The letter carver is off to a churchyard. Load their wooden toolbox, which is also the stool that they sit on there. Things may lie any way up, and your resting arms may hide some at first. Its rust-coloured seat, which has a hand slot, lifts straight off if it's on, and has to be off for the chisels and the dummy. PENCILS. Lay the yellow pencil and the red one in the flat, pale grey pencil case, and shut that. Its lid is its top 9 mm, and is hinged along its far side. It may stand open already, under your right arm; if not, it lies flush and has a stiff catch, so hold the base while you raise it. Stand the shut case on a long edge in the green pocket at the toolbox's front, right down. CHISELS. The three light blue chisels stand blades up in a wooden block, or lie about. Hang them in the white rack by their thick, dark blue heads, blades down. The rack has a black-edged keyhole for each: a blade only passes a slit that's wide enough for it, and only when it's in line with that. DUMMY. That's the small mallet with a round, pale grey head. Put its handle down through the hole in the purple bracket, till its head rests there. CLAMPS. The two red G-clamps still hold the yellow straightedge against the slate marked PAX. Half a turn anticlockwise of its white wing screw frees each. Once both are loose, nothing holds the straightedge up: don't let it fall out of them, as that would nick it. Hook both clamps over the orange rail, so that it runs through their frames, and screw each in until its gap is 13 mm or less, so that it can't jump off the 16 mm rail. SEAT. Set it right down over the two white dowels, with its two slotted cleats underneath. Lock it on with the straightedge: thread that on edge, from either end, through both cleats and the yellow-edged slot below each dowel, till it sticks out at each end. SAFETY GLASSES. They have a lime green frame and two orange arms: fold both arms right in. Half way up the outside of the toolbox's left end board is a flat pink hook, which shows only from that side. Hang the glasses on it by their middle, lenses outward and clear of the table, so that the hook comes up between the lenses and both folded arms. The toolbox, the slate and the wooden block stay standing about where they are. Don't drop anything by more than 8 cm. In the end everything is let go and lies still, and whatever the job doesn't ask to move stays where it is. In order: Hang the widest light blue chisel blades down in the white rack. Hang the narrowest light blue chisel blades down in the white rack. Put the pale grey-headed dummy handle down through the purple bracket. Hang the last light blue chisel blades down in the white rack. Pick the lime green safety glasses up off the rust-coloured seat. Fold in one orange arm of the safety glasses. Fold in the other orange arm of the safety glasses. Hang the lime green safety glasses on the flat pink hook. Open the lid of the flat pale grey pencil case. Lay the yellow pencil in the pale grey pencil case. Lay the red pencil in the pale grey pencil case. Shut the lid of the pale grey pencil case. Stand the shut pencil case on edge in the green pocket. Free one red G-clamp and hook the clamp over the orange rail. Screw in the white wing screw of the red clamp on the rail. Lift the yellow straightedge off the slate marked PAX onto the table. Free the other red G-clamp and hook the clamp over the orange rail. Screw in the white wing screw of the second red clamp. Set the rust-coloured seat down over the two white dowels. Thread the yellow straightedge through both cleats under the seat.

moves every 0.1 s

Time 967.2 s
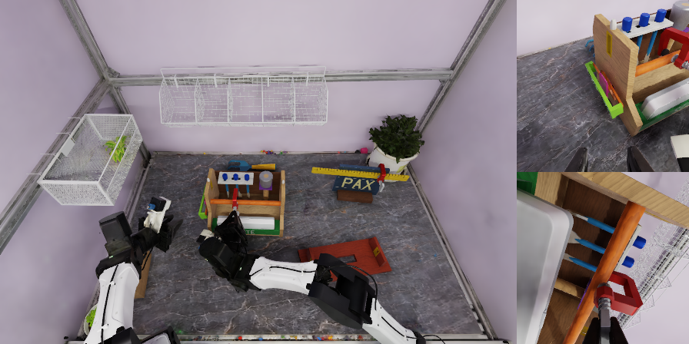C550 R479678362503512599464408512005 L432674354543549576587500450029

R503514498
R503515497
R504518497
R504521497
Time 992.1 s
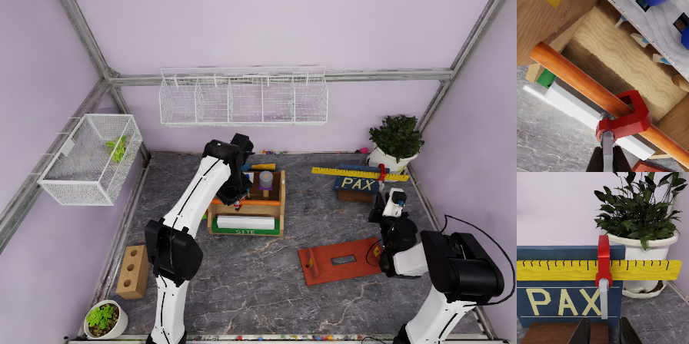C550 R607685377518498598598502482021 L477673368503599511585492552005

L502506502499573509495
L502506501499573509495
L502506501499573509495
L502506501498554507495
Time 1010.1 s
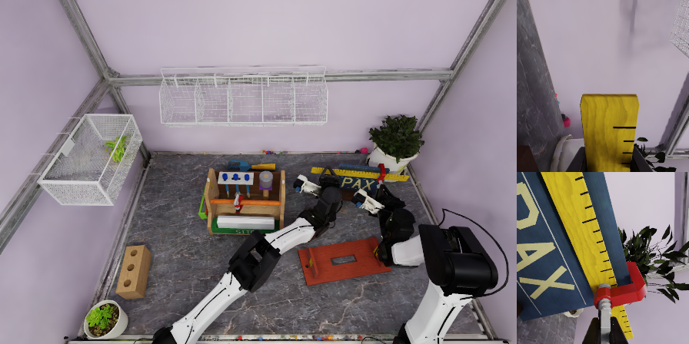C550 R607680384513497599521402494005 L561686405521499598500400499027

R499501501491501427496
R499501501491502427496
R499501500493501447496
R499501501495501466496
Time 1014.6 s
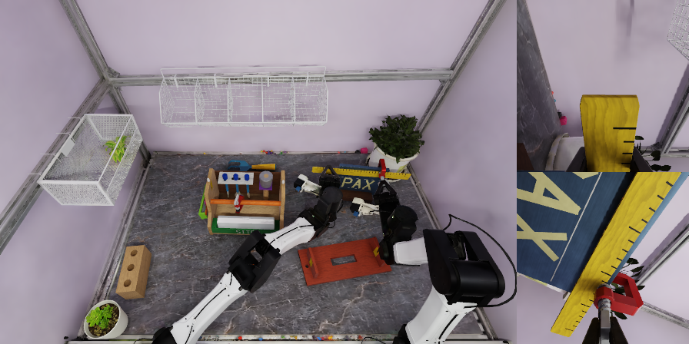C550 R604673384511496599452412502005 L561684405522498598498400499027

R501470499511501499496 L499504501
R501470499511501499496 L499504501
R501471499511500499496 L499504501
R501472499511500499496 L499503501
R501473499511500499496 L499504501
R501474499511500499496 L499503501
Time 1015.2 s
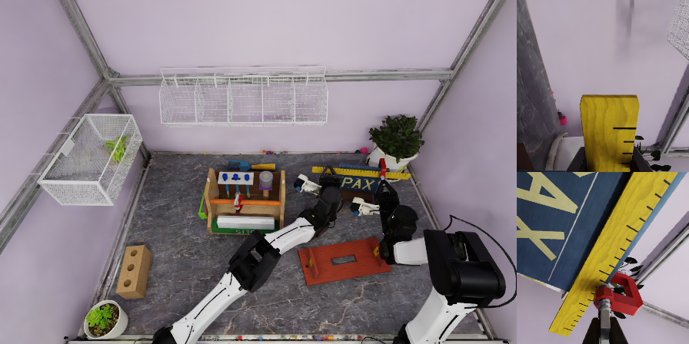C550 R604673384511496599452412502005 L561684405522498598498400499027

R501474499510500499496 L499503501
R500475499510500499496 L499504501
R500476499510500499496 L499504500
R500478499509500499496 L499505500
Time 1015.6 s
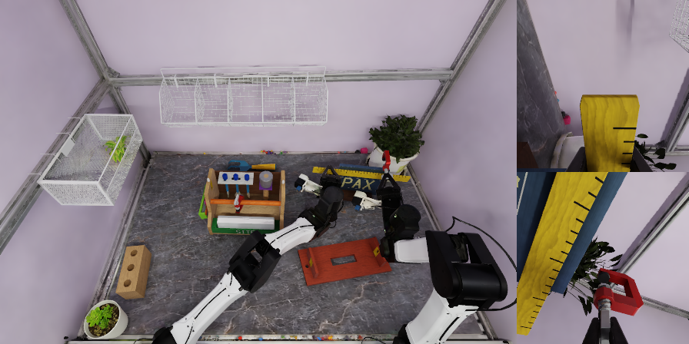C550 R603658384510477597450415485005 L562685404522500597503400500027

R501506498 L497502501
R501559502480501502496 L493498505501498495490
R501582509471501502496 L491497506501498495490
R502577510472501502496 L493497505501498495490
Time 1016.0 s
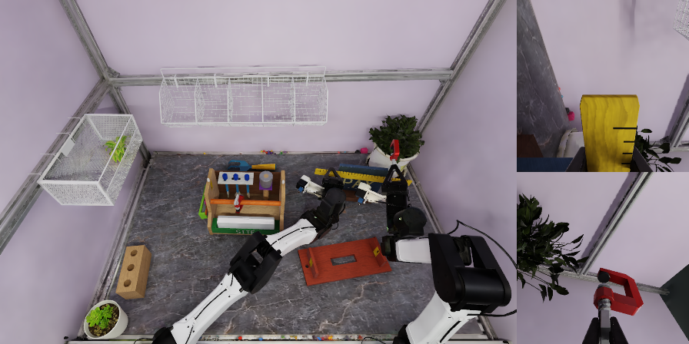C550 R603653381510468594449417477005 L563686403523501597504400501027

R503561510477501502496 L493497505501498495490
R502542507483501501496 L494497504501499496490
R501529505487500501496 L495498503
R501523504489500501496 L498500501
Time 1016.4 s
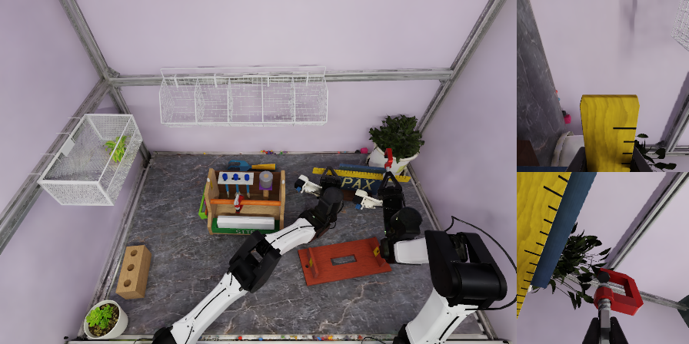C550 R603661383510479597450414487005 L562686404522500598500400500027

R501519503491500501496
R500514502494500501496 L502497499
R500508501496500500496 L502498499
R500503501 L502498499
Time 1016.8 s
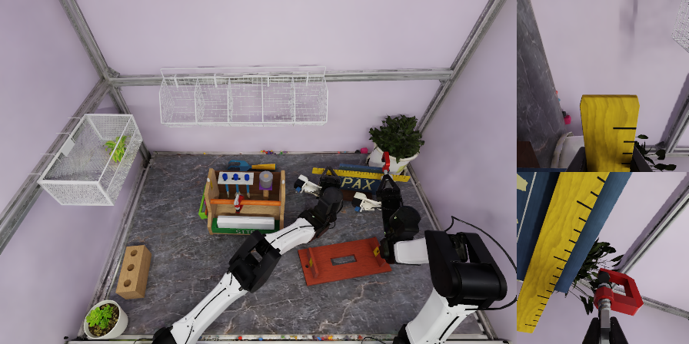C550 R603666384510486598451413493005 L562686404522500598500400500027

L501498499
L501498499
R500497500 L501498500
R500496500 L501498500
R500496500 L500498500
R499482496500500501496 L499498493
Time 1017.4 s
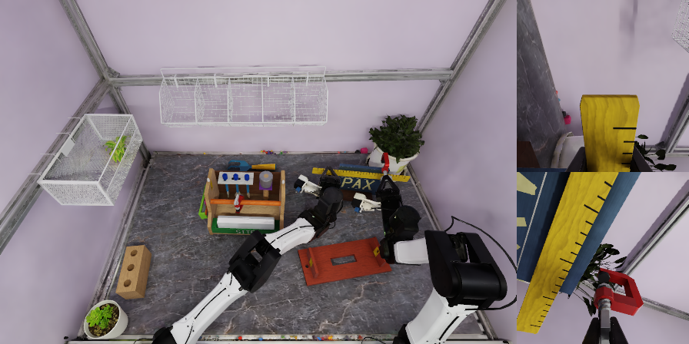C550 R603666384510488599451413494005 L561686404522500598500400500027

R498468492498499502496 L499498487
R496454489497499503496 L497496482
R497460491498499503496 L499484483
R497469493495499504496 L501468479504500496490
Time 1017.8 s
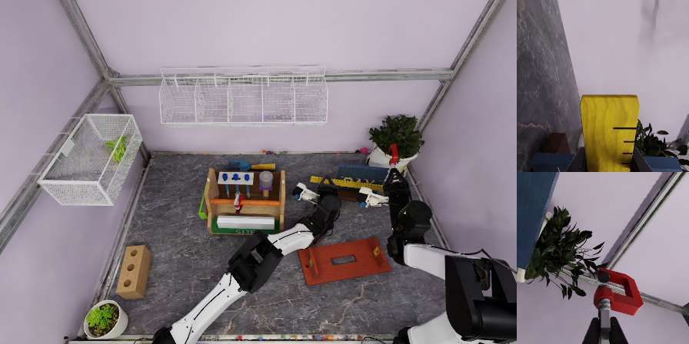C550 R603652380511486598452413493005 L561694400523505597505400504027

R496476496491498505496 L500461476505499494490
R495469494491498505496 L498464472504499495490
R495468495495498504496 L498469477504499495490
R489469493495497504496 L499472471502500496490
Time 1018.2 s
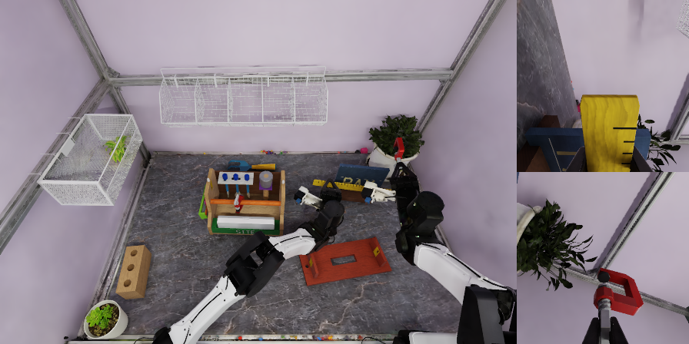C550 R603642378511491599454411497005 L561690393525503597503400503027

R482478491493497505496 L500474465500501496490
R478477487491497505496 L501474457499502497490
R480478488495498504496 L501469453498504495490
R487485490497500504496 L498468452497505495490
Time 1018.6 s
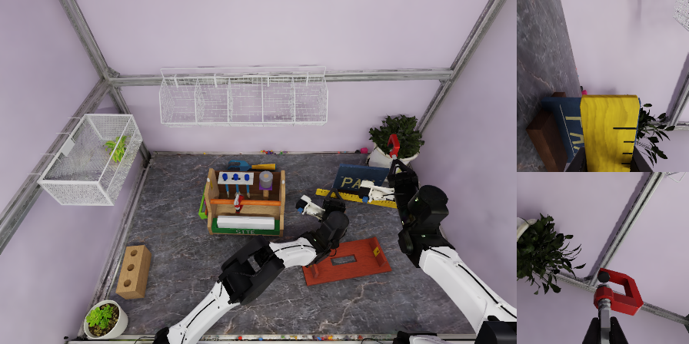C550 R596635374506496600456410499005 L562688379529508595505400506027

R491497494497502503496 L493471453496504495490
R494501497497502503496 L493476469497502496490
R494498496 L487483471495503498490
R493494494 L481489469492504500490
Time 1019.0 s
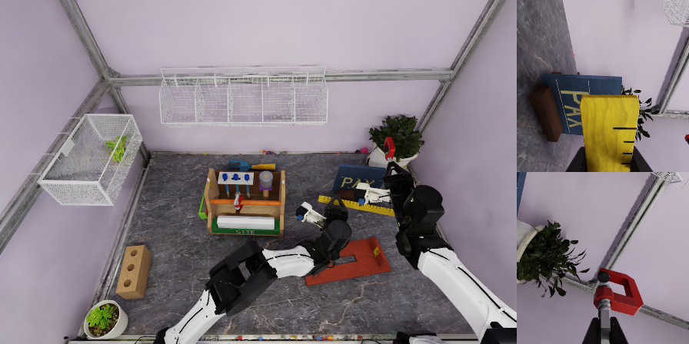C550 R594637374506501600457410503005 L559682368534511594502401510027

R491493492 L476493461489505502490
R493493493 L485489469492505500490
R492497492 L485488468492506500490
R491500492 L481495467490506501490
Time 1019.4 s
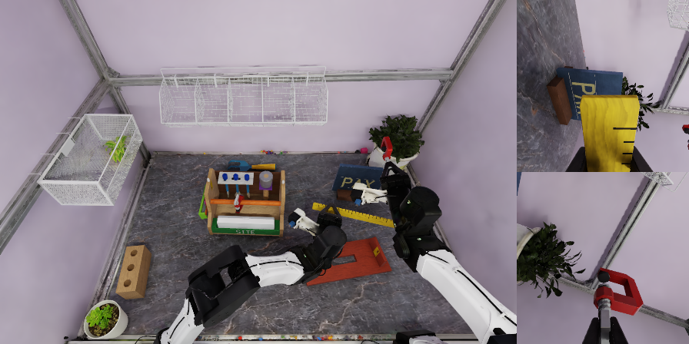C550 R590636372506499600458409502005 L553679359538518591504402518027

R487501490499501502496 L472502462487507504490
R491499492 L480499471490505502490
R485499487500502503496 L477499473489504502490
R477502483499502503496 L472504474488504503490
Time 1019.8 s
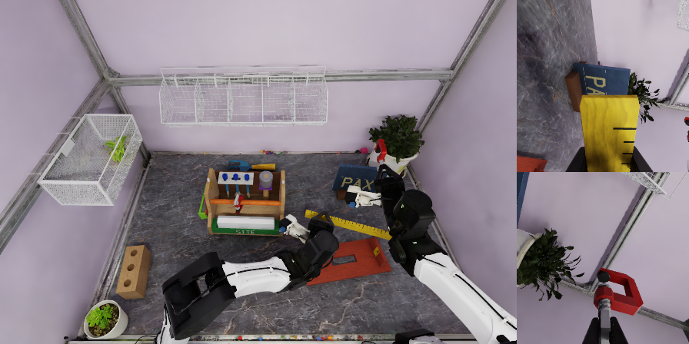C550 R585636370505500600458409502005 L546677350542528587507404527027

R467505479498501503496 L462510470485504506490
R478503484499502503496 L470506477488503504490
R482504485499504503496 L468506481488501504490
R481505484499505503496 L463513482487501505490
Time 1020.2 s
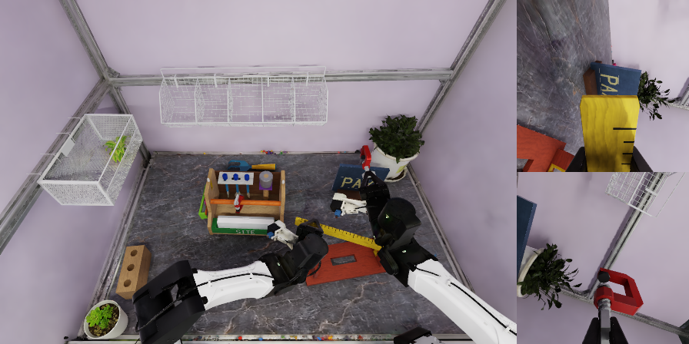C550 R574638366503501600459409503005 L537677343544538582510408537027

R473506480498505503496 L454519480484500507490
R480503484499504503496 L462514485488500506490
R484502484499505503496 L463512486488499505490
R483503483499505503496 L460516485486500506490
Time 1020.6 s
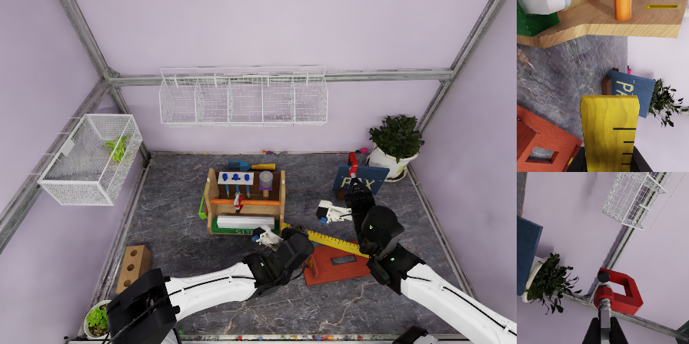C550 R564639361503503600460409504005 L526678340542548577514413547027

R475504480498505503496 L452520483484499507490
R480503485499503503496 L461515487487499506490
R482504487498505502496 L462515485487499506490
R480504487498505502496 L460518483486500507490
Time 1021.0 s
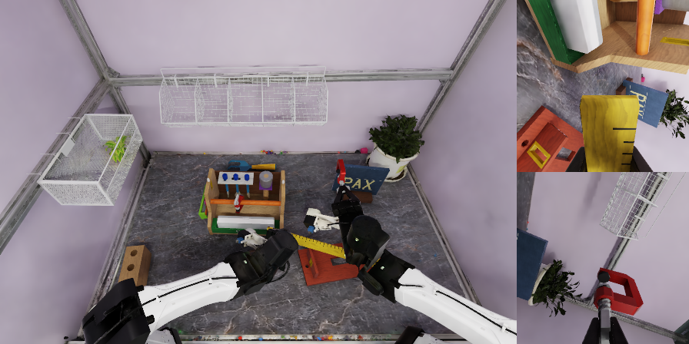C550 R555641356502504600460408505005 L515680337539558572516419556027

R472504483498505503496 L451521481484499508490
R478499487500504503496 L460517484487499506490
R480495489500505504496 L461517482487500506490
R479494488500505504496 L459520481485500507490
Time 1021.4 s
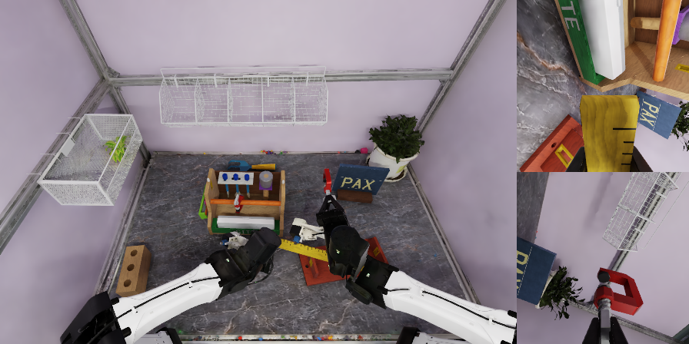C550 R545644351502507600460409507005 L504682335536566566518426565027

R471495485500505505496 L451522479483500508490
R476496488500503504496 L461517482487500507490
R477500491500505504496 L462518479486502507490
R475502493500505504496 L460520478485502508490
